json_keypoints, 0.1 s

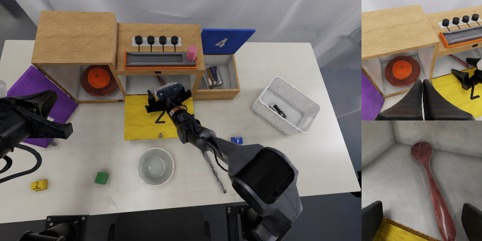R 460 -7 88, 82 36 -44, 38 -92 -4, 83. L 310 208 361, 79 -23 -57, -28 -96 0, 0. Camera 150 -6 707, 29 -10 -95, -5 -99 9
{"right": {"points": [361.2, -49.8, 140.8, 440.3, 41.0, 90.2, 479.4, -54.1, 85.5]}, "left": {"points": [215.2, 235.1, 429.3, 307.0, 198.0, 360.7, 312.6, 217.2, 360.8]}}

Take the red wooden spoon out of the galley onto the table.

{"right": {"points": [362.0, -51.8, 140.1, 440.2, 38.5, 88.0, 479.6, -55.6, 83.9]}}
